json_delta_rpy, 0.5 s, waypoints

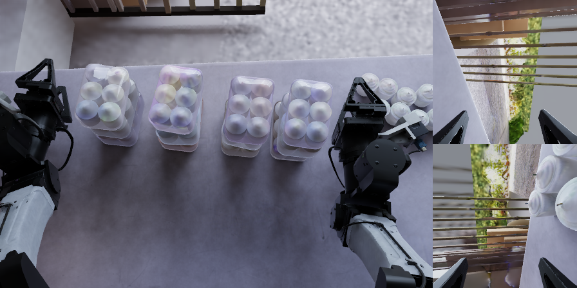R 613 -240 86, 99 -7 -15, -15 -5 -99, 79. L 662 333 82, 98 -7 -20, 19 -7 98, 80. Camera 304 2 753, 31 2 -95, 0 -100 -2

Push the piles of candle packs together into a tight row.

{"right": {"position": {"x": 12.4, "y": -4.1, "z": -19.4}, "rotation": {"roll": 4.1, "pitch": 2.7, "yaw": -2.2}, "grip": 0.83}, "left": {"position": {"x": 20.0, "y": -25.6, "z": -16.5}, "rotation": {"roll": -3.5, "pitch": 0.1, "yaw": -2.3}, "grip": 0.84}}
